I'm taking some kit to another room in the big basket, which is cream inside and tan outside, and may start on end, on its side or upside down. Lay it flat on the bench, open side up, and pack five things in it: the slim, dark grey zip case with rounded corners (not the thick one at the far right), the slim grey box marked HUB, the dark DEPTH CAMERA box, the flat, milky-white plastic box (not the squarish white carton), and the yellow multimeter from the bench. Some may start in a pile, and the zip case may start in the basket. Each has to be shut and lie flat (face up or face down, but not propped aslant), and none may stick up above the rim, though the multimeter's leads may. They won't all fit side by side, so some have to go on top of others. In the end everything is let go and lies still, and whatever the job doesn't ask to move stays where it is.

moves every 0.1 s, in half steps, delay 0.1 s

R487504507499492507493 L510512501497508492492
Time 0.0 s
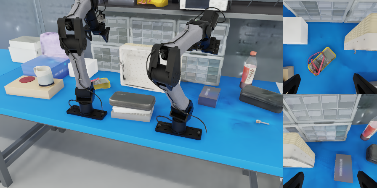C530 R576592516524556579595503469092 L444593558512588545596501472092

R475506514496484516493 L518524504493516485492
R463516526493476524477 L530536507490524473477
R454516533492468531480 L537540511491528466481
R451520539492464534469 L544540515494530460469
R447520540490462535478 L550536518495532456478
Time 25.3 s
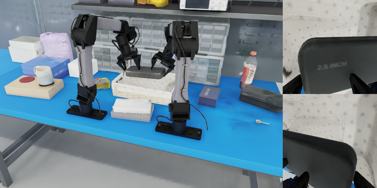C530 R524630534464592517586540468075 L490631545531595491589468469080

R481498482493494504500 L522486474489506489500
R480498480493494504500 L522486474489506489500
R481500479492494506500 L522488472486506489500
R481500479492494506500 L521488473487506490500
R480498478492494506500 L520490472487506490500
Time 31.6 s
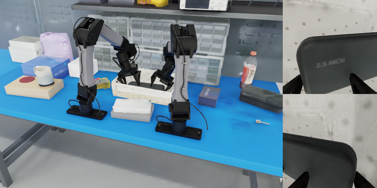C530 R524655532465593514587538468075 L489654541531594489589467468080

R524516476489502489500 L475516497499496510500
R521514479490504490500 L469498497497496509500
R520514483493504490500 L463478497496498510500
R515512490494504492500 L458454495496500510500
R507510496496504493500 L458432492496500510500
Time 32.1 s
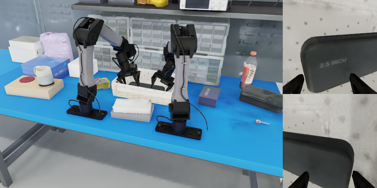C530 R525655530467593512588536467075 L488654541531594488589467469080

R493504504500504497500 L466408489497502506500
R482500513503502500500 L474394486
R482498516 L479412482
R469496526506504503500 L479420485497504503500
R459492536507504504500 L479426485496504501500
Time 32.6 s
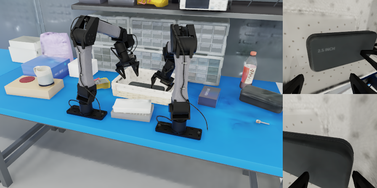C530 R525656530467594511588534467075 L488640543533594489588465468080

R452490543510504504500 L472438489
R444486549511504506500 L465454493499502501500
R431484553513502510500 L455472489
R427484554513502513500 L453478491497502506500
R426484556514504514500 L455476492500504506500
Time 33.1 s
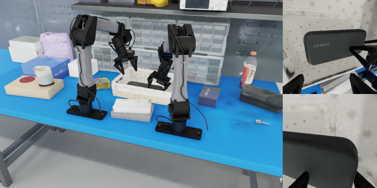C530 R520657531471595509589530466075 L485634544535593487587463469080

R426484553514504514500 L456474493500504506500
R423484550514502514500 L458472495501502504500
R421484549513500515500 L460472498
R434488542511500517500 L470474496
R448490533510498515500 L477478495503500506500
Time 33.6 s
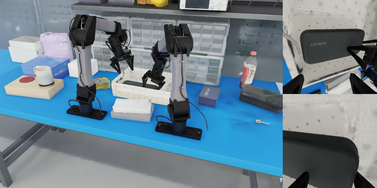C530 R513656533472596508589529466075 L480633546535593487587462469080

R455490529510498515500 L483478492503500506500
R456490530510498515500 L483480489
R456490530511498517500 L483480489
R456490530511498517500 L484480490
R465490527510498515500 L483480492
R471490524510498515500 L483482492
R478490523510498515500 L486488494
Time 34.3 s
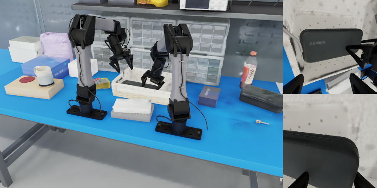C530 R513657533472596508589529466075 L480631545535593487587462468080

R483492520510498515500 L486498497500500506500
R487490518510498515500 L489504500
R493492516511498514500 L492504503
R499494513511498511500 L497504503
R496494513511498511500 L500502503
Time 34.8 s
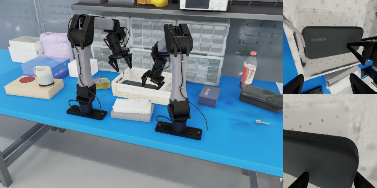C530 R513656533469595508588532465075 L478630545534593487588464469080

R496490513511498508500
R494490514511498506500
R494490514511498506500
R494488514511498506500
R497490514511498506500
R496490513511498506500
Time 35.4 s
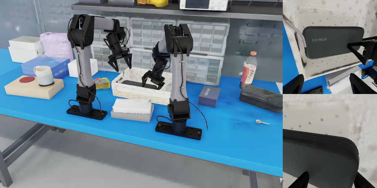C530 R513657533467594508588534466075 L478630545533594488588465468080

R494488514510498504500
R494488514509500503500
R496488513509500503500
R496488513509500503500
R497490511
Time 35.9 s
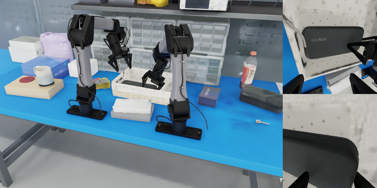C530 R512657534466593511587536467075 L478630545533594488588465468080

R499494504
R499496501
hold
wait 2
R511486494497498500500
R521474487
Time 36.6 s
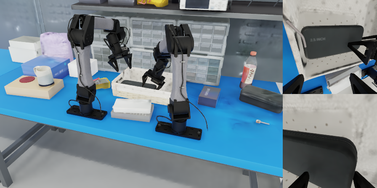C530 R513656535465593513587537468075 L478630545533594488588465468080

R531456477494498500500 L500502500
R538444467489498497500
R534434460483498494500 L503504500
R525432452479498493500 L508506500501498499500
R518446448477498492500 L508508500
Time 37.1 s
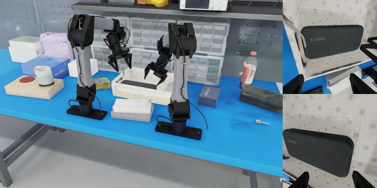C530 R515644537462590519586542472075 L478630545533594488588465468080

R512462428477494492500 L506512486504492496500
R505476409476490490500 L505516469506486494500
R499490407486488492495 L498520439508480494494
R495500411496486493495 L495512425514476494494
R498516419499488496500 L494510429517476494500
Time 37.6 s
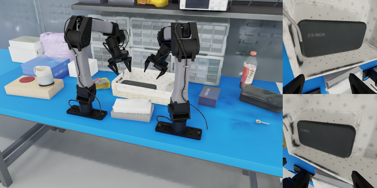C530 R514632530460589521587544477072 L478633538534593490589464471076

R502528418497490494495 L491514432517472494495
R502532424497492494495 L491520435516470496495
R502534418497492492500 L490522431516468496500
R505530443496494493500 L494514458513472496500
R508532443494496492500 L491516460511470497495
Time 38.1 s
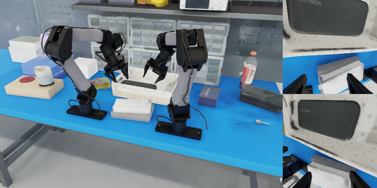C530 R512632515458588523588546486066 L476635520538592501590463477070

R509538439496498490500 L488522455510468499495
R508544421494496489500 L482528435510468499500
R509544414496496490495 L477528432511466497500
R513546418496498487494 L471532438510462499500
R518546433491502486500 L469532458507462501500
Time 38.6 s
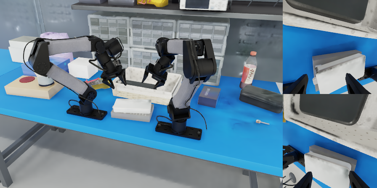C530 R510634502455585526588548496062 L475637505541591510590462480066

R519548435493502485500 L470532468506462500500
R521550436491504486500 L473530476507462499500
R521550445490504485500 L477526486508468497500
R521546453490504485500 L480520492510472493500
R522546457490504485500 L484518499510474490500
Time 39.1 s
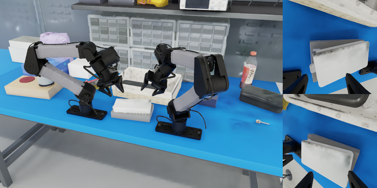C530 R509637491452583528587549504060 L473640493543589513590459483066

R524550456489504483500 L487516493510480490500
R525542469490508485500 L489514506508480491500
R525534480487508485500 L493510513507482493500
R525532486487508485500 L496508513506486494500
R524530487487508485500 L499508507504492496500
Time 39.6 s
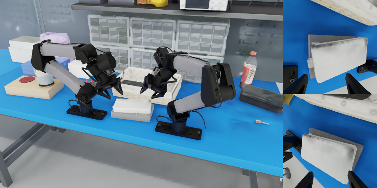C530 R508638486449581529586551508060 L472641489547587515588455485066

R524530487487506485500 L499508501504498496500
R523530486489506486500 L499506501504500496500
R520528486489504486500 L500506500504500496500
R520528486489506486500 L500506503
R520530486487506485500 L500506508506496497500
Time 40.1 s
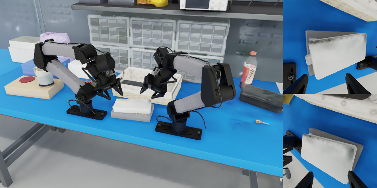C530 R508638486449581529586551509060 L473641486548587512587454483066

R521532487487506485500 L502506513506494497500
R523532488487508485500 L500506514506492497500
R524532490487508485500 L500506514506494497500
R524532490487508485500 L500506514506494497500
R523530488487506485500 L500506514506492497500
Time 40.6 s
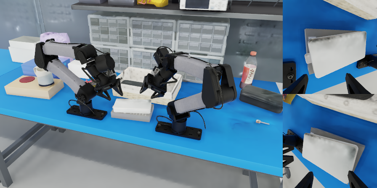C530 R508638486448580529585551510060 L473641485548587512587454482066

R520526489487506487500 L500506511506494497500
R513518490490504490500 L500506511504496499500
R507510493494502494500 L499504507
R503502497
hold
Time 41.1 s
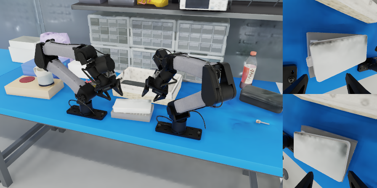C530 R510641485454585526589546505060 L472641487548586515587454483066

hold
hold
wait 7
R496514510504504501500 L511516494499502499500
R492530517507506501500 L521534490497504497500
R487550516507506501500 L525550491497504497500
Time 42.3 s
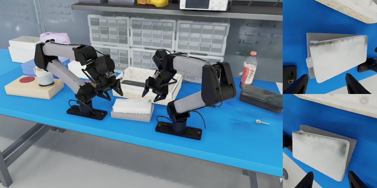C530 R511643484455586526589545504060 L473643487548586516587454483066

R483558517507506501500 L530554493497506497500
R472532520510504507500 L537530488496506493500
R463508523511502511500 L544508484493506490500
R462484524513500515500 L542486480493506487500
R468476519509498517500 L534478480493504487500
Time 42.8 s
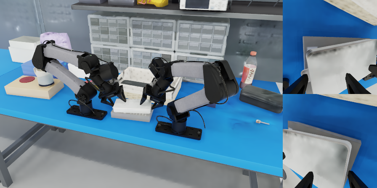C530 R508651483456586525589545504060 L476651488550585518587453484066

R476480516509498514500 L524482481493504490500
R476480516509498514500 L525480483493504490500
R476480516509498514500 L524482484493504490500
R476480516509498514500 L525480483493504490500
R476480516509498514500 L525480483493504490500
R476480516509498514500 L525480483493504490500
R476480516507498513500 L524480484493504490500
R477480514507498513500 L524480484493504490500
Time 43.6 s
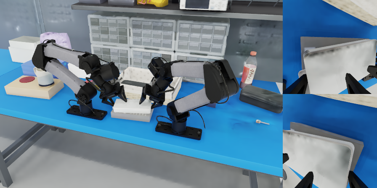C530 R507651484455586525589545504060 L477651488549585518587453484066

R480470511506496511500 L518470487493504493500
R485460507501496510500 L513458490493506496500
R485442507501494510500 L511442491493506496500
R486424506500492508500 L510432496496506496500
R485414507501490510500 L514430497497510494500
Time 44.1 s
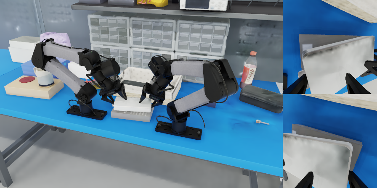C530 R508648485456586525589545502060 L477646487548586515587454483066

R483412509503488511500 L517430500497512494500
R485420513502488513500 L527434507499516490500
R483428517502488513500 L534436511498520487500
R485436521502490513500 L540442517500522486500
R485440521502488513500 L543442519500524486500
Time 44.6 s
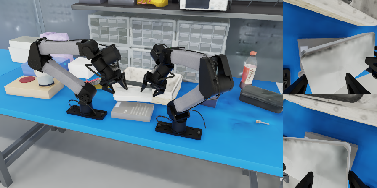C530 R509637490457586528590545500060 L478635491549586513587454481066

R485440524502488513500 L547442521500524483500
R483442526502488513500 L550440524500526480500
R482444533504488513500 L553444526500528480500
R482448538504488513500 L557446531501530479500
R483452545504490513500 L560450536501532479500
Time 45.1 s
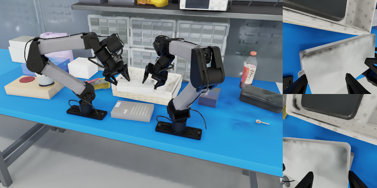C530 R511630499459586530590543497060 L481628501548587514587455479066

R485452552507490513500 L561452540503534477500
R489456562510492513500 L564456549501534476500
R492460571510492513500 L564460555501534476500
R485464552510490513500 L558466532501532476500
R486468557509490511500 L557470533500532477500
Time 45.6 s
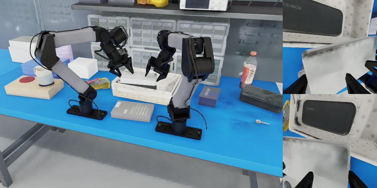C530 R515627511462586533590543492060 L485625516547587514587457475066

R489470562509490508500 L555476535497530480500
R489470565510492510500 L554472533496526479500
R494476569509492508500 L555480538494526480500
R495478571507494507500 L553482538491526483500
R492478562507494507500 L550484529491524483500
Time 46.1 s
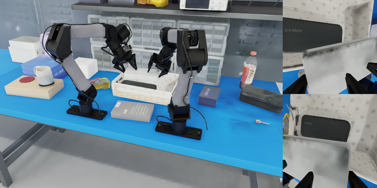C530 R518626523464587535590542489060 L489625530546588514586459470066

R494482567507494507500 L548490531489522486500
R496484569506496506500 L547492532487522487500
R493484561506494506500 L545492522486520486500
R495488565504494504500 L543500522484520487500
R498490568503496503500 L543504522482520490500
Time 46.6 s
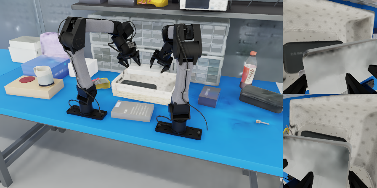C530 R522626536467587537590541484060 L493625545545588514586462466066

R496490558504496504500 L541502512482518490500
R499498561503496503500 L541510512479518490500
R501500559501496501500 L538514510477518492500
R499498558 L535510504476516493500
R498502548499494501500 L531514497476516493500
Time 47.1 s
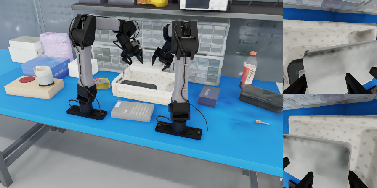C530 R525627549468587539589541481060 L496627560543589514586464464066

R493504535499494501500 L525514486476514496500
R493504533499494501500 L522514483476512496500
R493506524497494500500 L521518476475512497500
R492504520497494500500 L517518469475512497500
R489502514497494500500 L517516466475510497500
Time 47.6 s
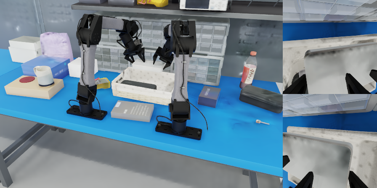C530 R526629557469587539589541479060 L499628569543589515586465462066

R489502509496492501500 L518516462476508496500
R487502504496492501500 L518516459476508496500
R487504502496492501500 L518516459477508497500
R486504500496492501500 L521516464479506496500
R486504500496492501500 L520514466479506496500
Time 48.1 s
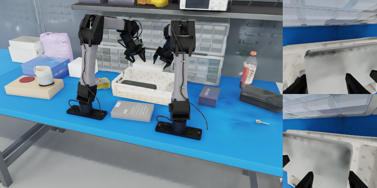C530 R527630559470587539589540478060 L500629572542589515586466461066

R484504499496492501500 L519514463479506496500
R484502499497492503500 L518512462479506496500
R484500499497492503500 L517512457479506496500
R486500497497492503500 L517510457479506496500
R486500497497492503500 L515512456479506496500
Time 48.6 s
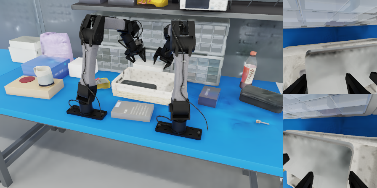C530 R527630559470587539589540478060 L500629573542589515586466462066

R484500496497492503500 L515512456479506496500
R486500494497492503500 L515512456479506496500
R486498494497494503500 L515510456480506495500
R486498492497494503500 L517506460483506494500
R486498494 L517502466484506493500
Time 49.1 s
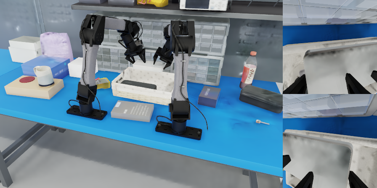C530 R527631560470588537590539479060 L499631571541590513586466463066

R487498496 L518500473489506492500
R486496500 L520498480491506492500
R486496503 L521496484494506492500
R486496503 L521496487496506490500
R487496504 L520494489497506492500
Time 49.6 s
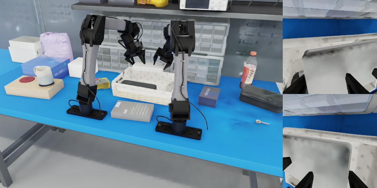C530 R527631558470589536590539479060 L499631569540591508587465464066

R487496504 L521492490499506490500
R487496504 L521492490499506490500
R487496504 L521494490499506490500
R487496504 L521492490499506490500
R487496504 L521494490499506490500
R487496504 L521492490499506490500
R487496504 L521494490499506490500
R486502506506498506500 L523502494500504492500
R482508507510498504500 L524512498501504490500
R480522506510498504500 L524524501504504490500
R480536506510498504500 L527536504506504489500
R482546507510498504500 L527546507506504489500
R483550509510498504500 L528548511507506487500
R485552513510498504500 L530550515507506487500
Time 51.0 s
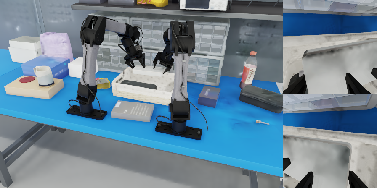C530 R527638557470589535590539479060 L499638568539592507587465465066

R485552516510498504500 L530550515507506487500
R486554517510498504500 L530548515508504486500
R486554517510498504500 L528546514508504486500
R485538516510498504500 L528528514510504484500
R485534516510498504500 L528522514508504486500
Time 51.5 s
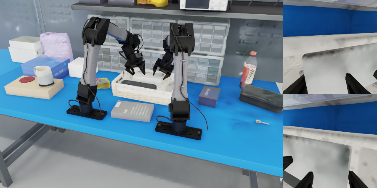C530 R527648557470589534590538479060 L499649568539592506587466465066

R486530514510498504500 L527520512508504486500
R483534511509498506500 L526524508507504487500
R482528510509496506500 L524522507507504487500
R482524507509498506500 L523516505507504487500
R482520507509498506500 L523514505507504487500
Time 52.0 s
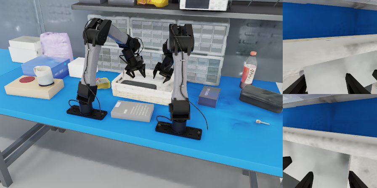C530 R527653558471589535590538479060 L499654569539592507587465465066

R482522507507498507500 L523514503506506489500
R482522504507498507500 L523516503506506489500
R482516504506498506500 L521508501504504490500
R482506504504498507500 L521500501504504490500
R482504504504498507500 L521498501504504490500
